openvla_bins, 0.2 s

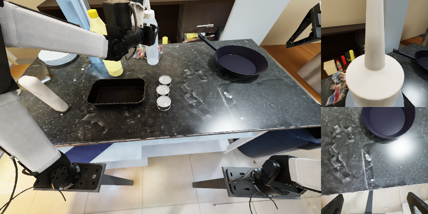R 369 -157 286, 1 11 99, 100 2 -2, 95. L -41 -327 493, 45 -64 62, 89 37 -26, 57. Camera 459, -1 -56 -83

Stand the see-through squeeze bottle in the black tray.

128 128 128 128 128 128 255 118 138 121 127 124 121 43
